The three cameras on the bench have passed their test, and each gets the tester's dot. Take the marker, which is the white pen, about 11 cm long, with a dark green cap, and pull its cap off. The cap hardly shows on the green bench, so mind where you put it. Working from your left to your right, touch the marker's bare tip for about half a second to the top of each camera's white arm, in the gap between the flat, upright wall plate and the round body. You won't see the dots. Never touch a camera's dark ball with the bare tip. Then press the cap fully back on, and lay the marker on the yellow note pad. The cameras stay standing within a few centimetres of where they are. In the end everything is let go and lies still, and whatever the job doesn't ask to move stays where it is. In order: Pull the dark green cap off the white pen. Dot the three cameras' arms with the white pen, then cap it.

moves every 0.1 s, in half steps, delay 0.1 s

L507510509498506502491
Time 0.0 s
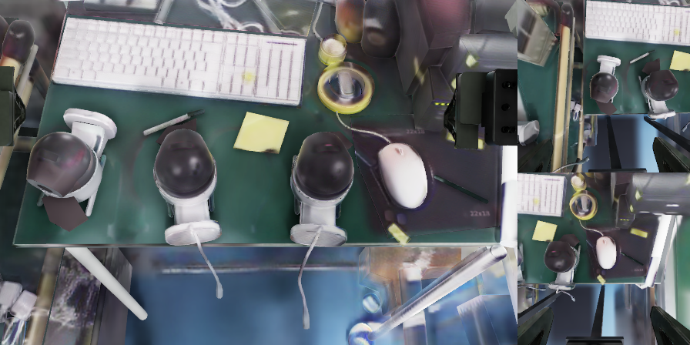C564 R566609320495590543600504504093 L434606317500589546600501498093

L515518517498512502491
L535542541494530506474
L548562558489544507478
L566584575485560511472
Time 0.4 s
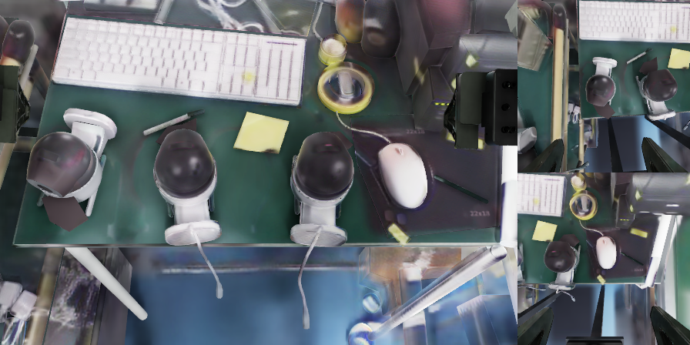C564 R566609320495590543600504504093 L437610321503590544599502490068

L576596584485570513482
L584600587485578511489
L586602587485580511500
L587600589487584509500
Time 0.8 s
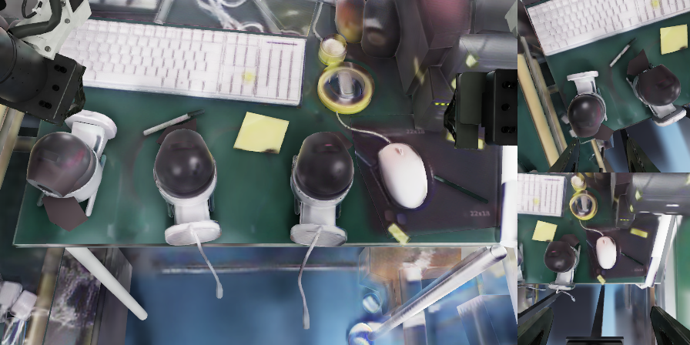C564 R566609320495590543600504504093 L450629337511595530588504453043

L589590595494586506500
L591576601500586502500
L592572603502588500500
L587566595502582498500
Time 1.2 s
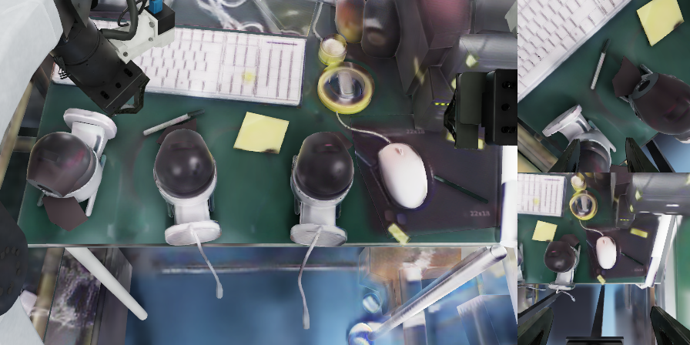C564 R566609320495590543600504504093 L461646351517597516566501425043

L580562584500576496500
L560540561502558494500
L546522550504546494500
L532500531506530494500
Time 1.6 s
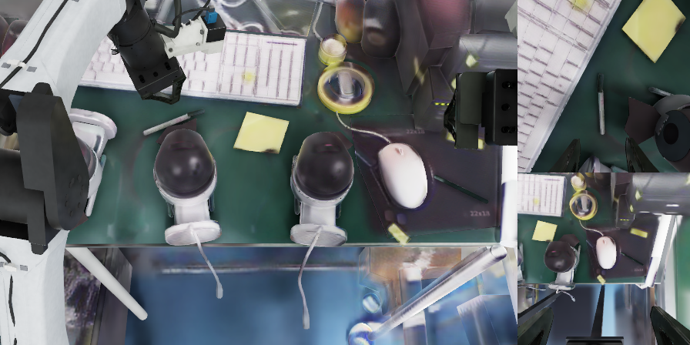C564 R566609320495590543600504504093 L472659363520598505538497408043

L524490522509520493500
L519490511507512492500
L517490509504510494500
L515490507504508494500
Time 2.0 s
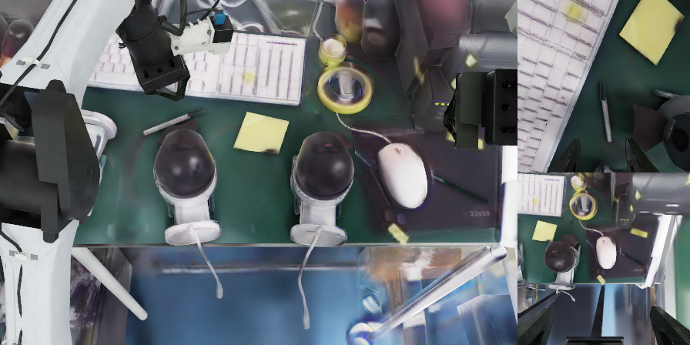C564 R566609320495590543600504504093 L473659366520598505531498405043

L515490509504506494500
L514496503502506494500
L510498503
L504500500
